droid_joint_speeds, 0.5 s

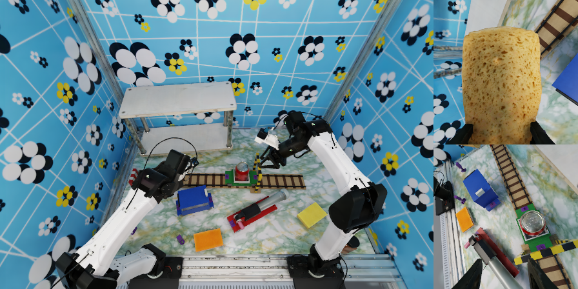R joints 13 102 104 -79 -42 -45, 324 -112 253, 0 69 -72, 90 -32 -31, 55. L joints -29 66 68 -62 -31 34, 274 252 243, 63 24 -74, -58 -49 -65, 55. Camera -115 62 894, 64 1 -77, 0 -100 -1

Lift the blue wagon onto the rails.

[0.66, 0.17, -0.06, 0.44, 0.29, -0.08, 0.15, 0.33, -0.19, -0.17, 0.30, 0.15, 0.68, 0.50]
